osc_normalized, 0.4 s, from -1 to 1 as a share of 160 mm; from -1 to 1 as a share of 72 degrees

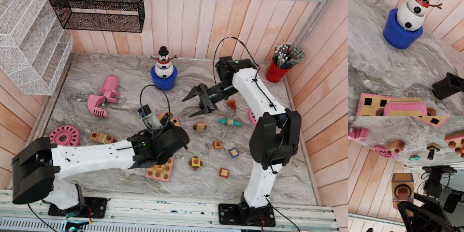R 323 -77 204, -23 82 -53, -84 -44 -32, 57. L 287 14 181, 92 1 -40, 23 -84 50, 31. Camera -91 -30 853, 50 1 -86, 4 -100 2

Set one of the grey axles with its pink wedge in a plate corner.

[0.000, 0.003, 0.001, 0.000, 0.000, 0.000, -0.27, 0.000, -0.002, 0.004, 0.000, 0.000, 0.000, 0.60]
